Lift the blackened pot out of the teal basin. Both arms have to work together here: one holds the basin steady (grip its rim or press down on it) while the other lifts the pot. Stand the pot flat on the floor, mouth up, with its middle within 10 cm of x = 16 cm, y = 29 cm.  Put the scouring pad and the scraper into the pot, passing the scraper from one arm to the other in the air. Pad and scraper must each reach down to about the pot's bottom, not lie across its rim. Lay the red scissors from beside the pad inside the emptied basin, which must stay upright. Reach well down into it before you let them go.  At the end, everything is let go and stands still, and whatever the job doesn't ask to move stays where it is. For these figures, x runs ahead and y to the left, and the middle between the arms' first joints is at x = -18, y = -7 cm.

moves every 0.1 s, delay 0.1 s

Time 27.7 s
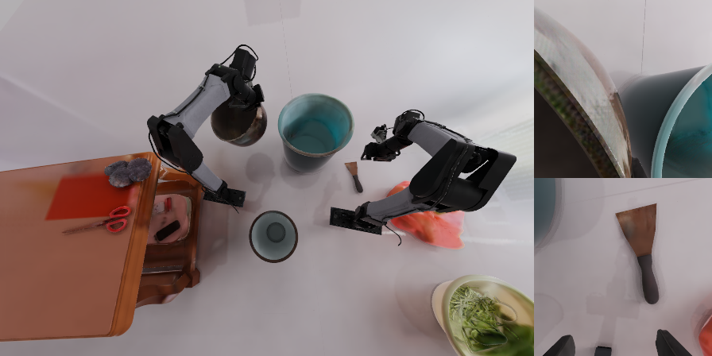C572 R605677325492599508599508492056 L478637376526588540594468509007

R521551498499486490500 L475580492487507519494
R517537500500489492500 L477571491487505518494
R516537498499489492500 L475574491487505518494
R517539497499489492500 L474579489486504519494
R514534495498491493500 L474573488486504518494
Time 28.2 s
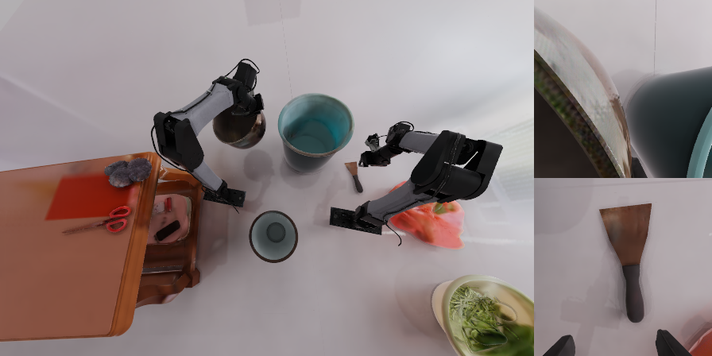C572 R609690324497600509600503504056 L477648378525588539595471505007

R512537489496491495500 L473578486485504519494
R510525492497493495500 L474567484486503518494
R510532489496493496500 L473572483486503518494
R507526490496494496500 L473565482486503518494
R504528484494495498500 L472574482485503518494
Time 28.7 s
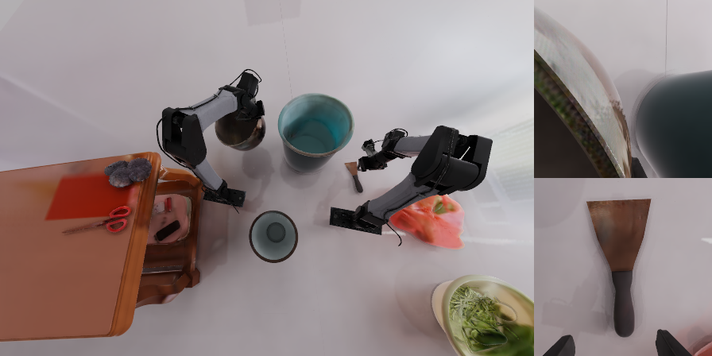C572 R611699322499600507600501510056 L476658380523590538596473504007

R503520486495496498500 L471567480485503518494
R502523481493497499500 L470576479485503518494
R502520484493497499500 L471567477485503518494
R502517485493497499500 L471575477485503518494
R503513488495497498500 L471567476485502518494
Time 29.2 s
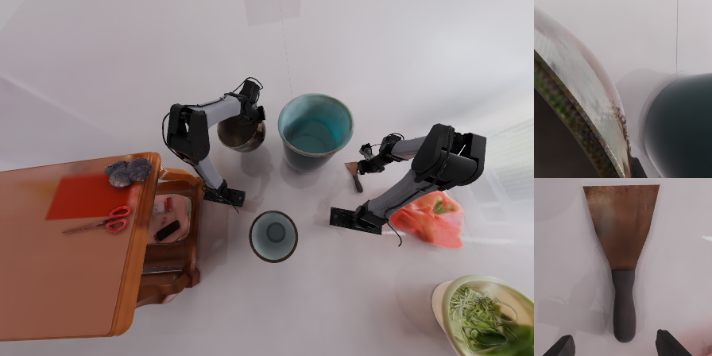C572 R610704320498600504599502511056 L476667381522590537597475504007

R503510490495497498500 L471574476485502517494
R503510490495497498500 L470566474485502517494
R503510490495497498500 L470559473485502517494
R502509491496498499500 L470552472485502517494
R502506494 L469559470484502517494
